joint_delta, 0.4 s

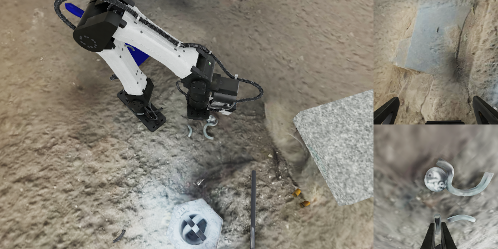R joints 124 78 42 -54 0 -10, -113 -234 47, -1 0 -100, 72 69 0, 8. L joints 12 78 98 -83 7 12, 280 439 308, 46 -2 -89, -2 -100 1, 94. Camera 151 -13 772, -27 -28 -92, -72 69 0

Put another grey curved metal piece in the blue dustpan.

R099475522438506342492
